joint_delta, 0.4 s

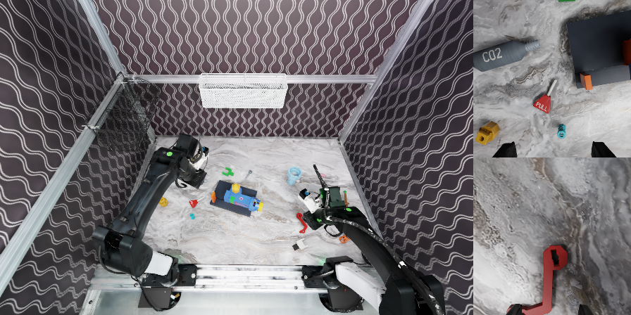R joints 7 59 32 -41 -9 -24, 218 -251 76, 36 20 -91, 53 -85 2, 37. L joints -16 84 85 -71 0 11, 307 215 227, 33 -8 -94, -44 -89 -8, 54. Camera -104 45 890, 62 1 -79, 1 -100 0

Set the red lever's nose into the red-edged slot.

R493497479478512503499 L500500500500500500501
